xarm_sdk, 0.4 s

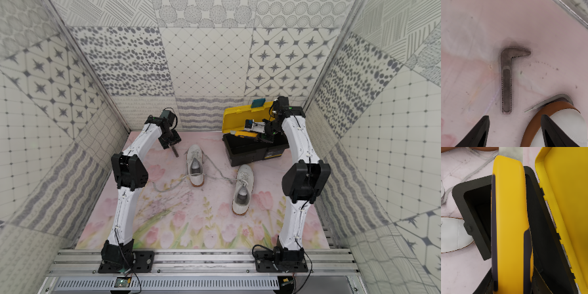R 491 -248 226, 35 40 -85, 94 -17 30, 34. L 557 214 89, 31 2 -95, 50 -86 14, 59. Camera -43 -61 800, 63 -1 -78, 0 -100 1
right.set_servo_cartesian([491.3, -248.1, 226.1, 160.3, -25.6, 88.2])
right.set_gripper_position(316)
left.set_servo_cartesian([557.1, 213.6, 89.5, 171.3, -16.3, 32.7])
left.set_gripper_position(556)

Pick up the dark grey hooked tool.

right.set_servo_cartesian([537.1, -252.5, 195.7, 150.4, -11.9, 99.7])
right.set_gripper_position(0)
left.set_servo_cartesian([544.6, 218.3, 67.1, 176.1, -13.8, 31.4])
left.set_gripper_position(550)
